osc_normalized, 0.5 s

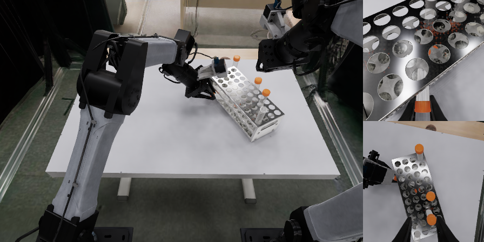R 387 -201 202, 48 11 -87, 21 -98 -1, 35. L 445 -88 32, -7 -74 -67, -99 11 -3, 20. Camera -56 16 567, 59 0 -81, 0 -100 1

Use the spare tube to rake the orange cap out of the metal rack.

[0.000, 0.000, 0.000, 0.000, 0.000, 0.000, 0.27, -0.044, -0.006, 0.003, -0.004, -0.012, -0.166, 0.85]
